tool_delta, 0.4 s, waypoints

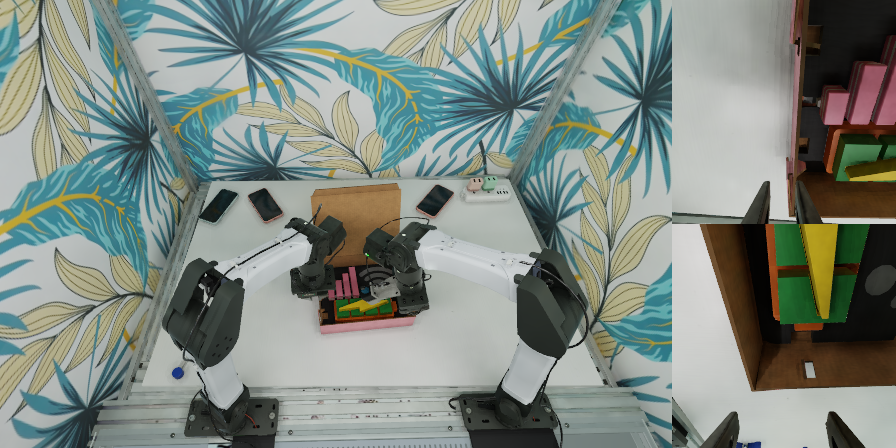R 173 759 361, 20 98 1, -6 0 100, 56. L -65 767 380, -1 100 -2, 99 1 12, 17. Camera 859, -1 78 62, 100 2 0

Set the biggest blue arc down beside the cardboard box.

R424497481493524558501 L475386504499501457513
